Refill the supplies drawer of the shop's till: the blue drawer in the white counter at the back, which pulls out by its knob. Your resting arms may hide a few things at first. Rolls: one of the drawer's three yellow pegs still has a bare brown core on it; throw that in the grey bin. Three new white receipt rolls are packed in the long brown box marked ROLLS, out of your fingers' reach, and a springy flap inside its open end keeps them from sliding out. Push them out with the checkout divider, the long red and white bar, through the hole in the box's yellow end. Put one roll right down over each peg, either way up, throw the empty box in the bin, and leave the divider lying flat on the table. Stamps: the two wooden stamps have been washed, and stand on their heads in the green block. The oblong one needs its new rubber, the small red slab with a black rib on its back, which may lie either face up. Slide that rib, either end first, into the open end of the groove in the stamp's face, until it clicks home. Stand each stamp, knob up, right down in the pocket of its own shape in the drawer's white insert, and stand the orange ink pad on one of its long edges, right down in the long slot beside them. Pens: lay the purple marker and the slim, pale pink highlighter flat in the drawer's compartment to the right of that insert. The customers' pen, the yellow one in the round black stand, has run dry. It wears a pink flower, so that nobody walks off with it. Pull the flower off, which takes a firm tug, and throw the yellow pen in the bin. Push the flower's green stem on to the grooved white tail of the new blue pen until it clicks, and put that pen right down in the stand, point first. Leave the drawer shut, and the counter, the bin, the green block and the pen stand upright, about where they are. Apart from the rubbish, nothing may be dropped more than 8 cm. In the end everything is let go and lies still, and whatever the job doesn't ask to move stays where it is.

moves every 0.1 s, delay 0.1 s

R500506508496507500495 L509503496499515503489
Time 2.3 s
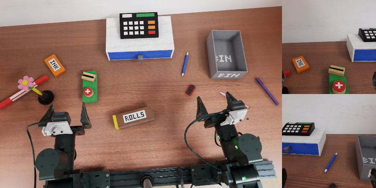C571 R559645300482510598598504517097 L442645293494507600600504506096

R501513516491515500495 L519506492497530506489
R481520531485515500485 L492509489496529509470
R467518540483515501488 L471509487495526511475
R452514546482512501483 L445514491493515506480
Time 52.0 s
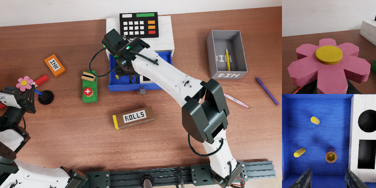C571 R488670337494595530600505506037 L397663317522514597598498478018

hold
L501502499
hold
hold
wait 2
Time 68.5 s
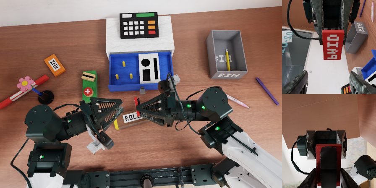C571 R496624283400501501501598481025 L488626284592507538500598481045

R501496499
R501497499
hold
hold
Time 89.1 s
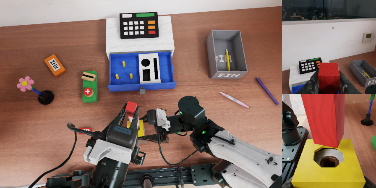C571 R494654272404526489491511599052 L497588275530501595595498470018

L495504500
L495503500
L495502500
L495502500
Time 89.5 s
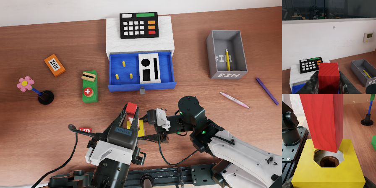C571 R494654272404526489491511599052 L497589275530501596596499470018

L495502500
L496501500
L496500500
L498500500
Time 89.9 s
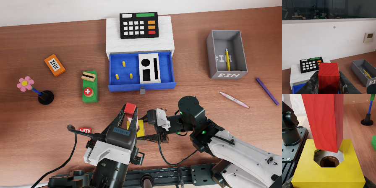C571 R494654272404526489491511599052 L496589275529500596596498471018

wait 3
R500499501501500500490
R499497501502500501490
R498493502505500503490
R497490504507500504490
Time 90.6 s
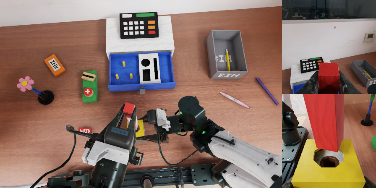C571 R494653272404525489491509599052 L496589275529500596596498471018

R497488504507500505490
R497488505507500505490
R498491504506500504490
R498494503504500503490
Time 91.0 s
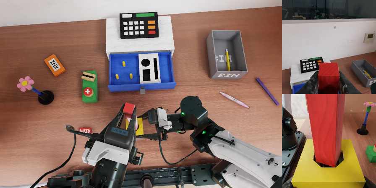C571 R493649273403521491491502600052 L496589275529500596596498471018

R499496502503500501490
hold
hold
R499499501
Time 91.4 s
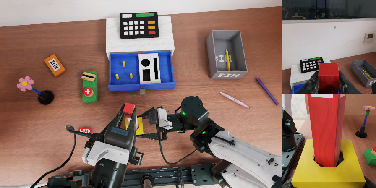C571 R493648273402520491491500600052 L496589275529500596596498471018

hold
hold
hold
R499499502
R499498502
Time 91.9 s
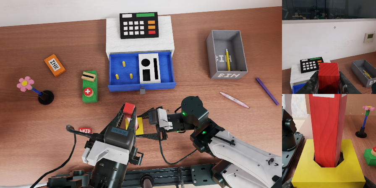C571 R493648273402520491491499600052 L496589275529500596596498471018

R499498501
R499498502
R499498502
R499498502
R499498501
R499498501
R499498502
R499498501
R499498501
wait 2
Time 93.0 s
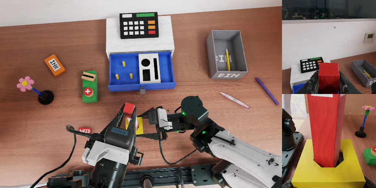C571 R493648274402520492491498600052 L496589275529500596596498471018

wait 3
L501504499501501501490
L501509499
L501517499501500503490
L502522499501500504490
L504528498501500504490
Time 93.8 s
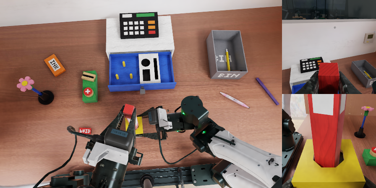C571 R493648274402520492491498600052 L496593275529499596596498471018

L504529498501500504490
L502524499
L500519500
L500514501
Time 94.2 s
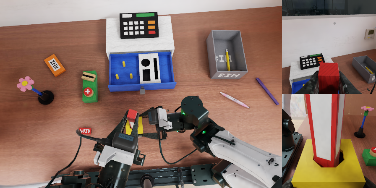C571 R493648274402520492491498600052 L497602274529499596596500471018

L499511501
L499506501
L499503501
hold
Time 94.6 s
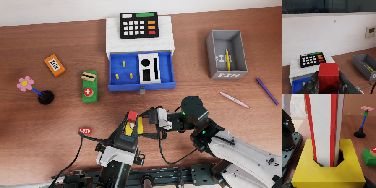C571 R493648274402520492491498600052 L497604274529499596596501471018

hold
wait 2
R501499500 L501498501501500501490
R501497500501500501490 L504495500501500502490
R503495504501501501490 L512489500502505502490
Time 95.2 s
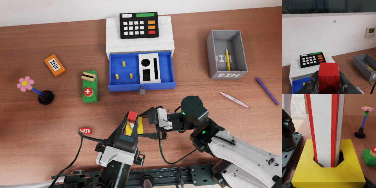C571 R493648274402519492491498600052 L497604274529499596596501471018

R505495507502503502490 L518483501503510501490
R510494515502506502490 L523480507503515500490
R513495520502509501490 L526479512503518498490
R516498524500511500490 L527481516502519497490
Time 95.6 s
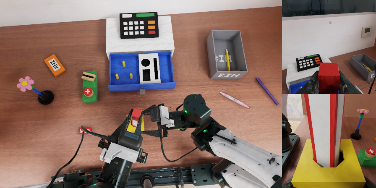C571 R495646278402518497496496600052 L500602277536498593593504464018

R518499525500511500490 L527483517501519496490
R517502524499511499490 L523485518500516496490
R516504521498510499490 L519487518500514495490
R512505516498507499490 L513492515499510495490
